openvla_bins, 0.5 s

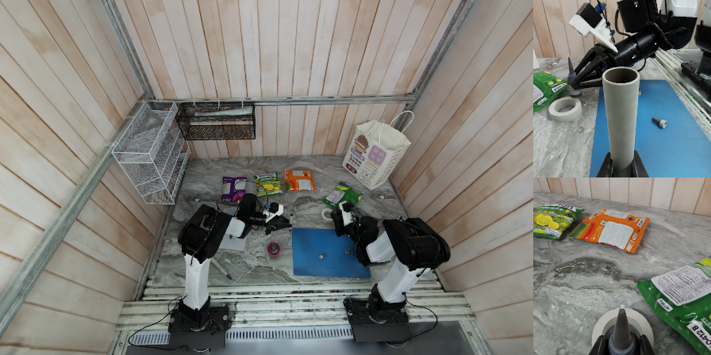R 300 161 949, -37 -46 81, 92 -31 24, 24. L 90 186 875, 99 16 -1, -13 75 -65, 13. Camera 905, -2 -64 -76

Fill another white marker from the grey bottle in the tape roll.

121 118 146 128 128 128 0 128 128 128 128 128 128 0
